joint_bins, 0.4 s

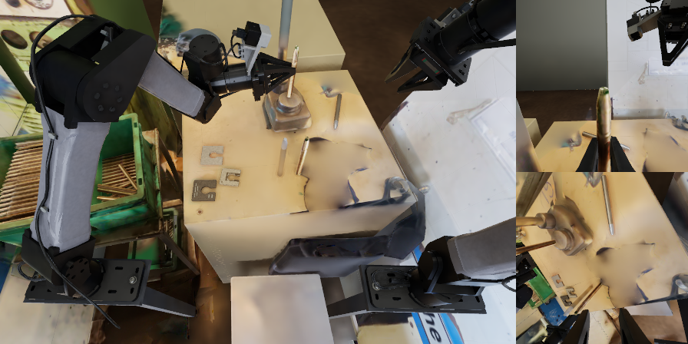R joints -2 87 87 -73 -21 27, 319 -255 219, 26 36 -90, -38 -82 -44, 29. L joints -28 133 74 69 51 -6, 426 -66 161, 17 -98 9, -98 -17 -3, 13. Camera -77 -5 535, 53 1 -85, 2 -100 1

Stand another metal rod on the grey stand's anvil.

128 128 128 128 128 128 82 128 133 128 133 128 128 0
